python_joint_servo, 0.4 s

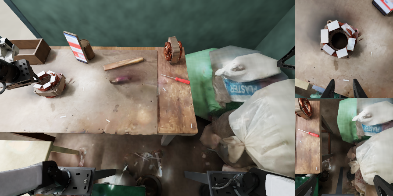R joints -12 77 98 -84 -5 -10, 276 -352 303, 47 0 -88, -1 -100 -1, 94. L joints 20 83 72 -57 -1 -2, 310 425 162, 34 14 -93, 37 -93 0, 31. Camera 53 6 543, 46 2 -89, 2 -100 -1
right.servo_j([-0.205, 1.337, 1.714, -1.467, -0.095, -0.183])
right.gripper.move(0.094)
left.servo_j([0.351, 1.449, 1.251, -0.996, -0.009, -0.037])
left.gripper.move(0.031)

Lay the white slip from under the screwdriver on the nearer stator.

finish()
